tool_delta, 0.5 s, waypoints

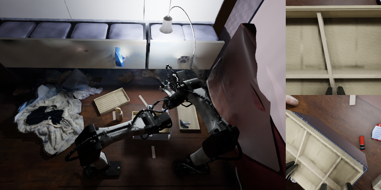R 145 722 418, -39 92 10, 80 28 53, 21. L 49 800 330, 0 91 42, 100 1 -3, 6. Camera 943, 2 83 56, 100 -2 0

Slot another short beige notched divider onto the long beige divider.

R492503496501497505501 L500499498500500501499
